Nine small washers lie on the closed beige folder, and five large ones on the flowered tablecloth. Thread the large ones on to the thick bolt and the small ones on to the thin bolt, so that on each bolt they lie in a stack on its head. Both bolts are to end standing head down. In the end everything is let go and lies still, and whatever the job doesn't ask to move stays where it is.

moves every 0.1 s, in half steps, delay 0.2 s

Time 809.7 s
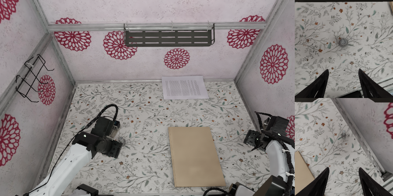C551 R634694339526589538584498446069 L466695332514593534595497469070

hold
hold
hold
hold
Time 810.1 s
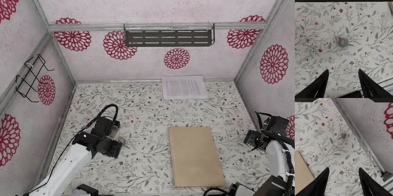C551 R634694339526589538584498446069 L466695332514593534595497469070

hold
hold
hold
hold
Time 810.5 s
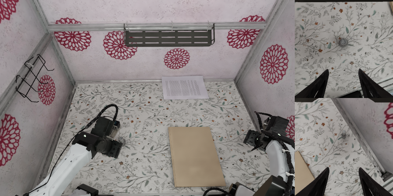C551 R634694339526589538584498446069 L466695332514593534595497469070

done
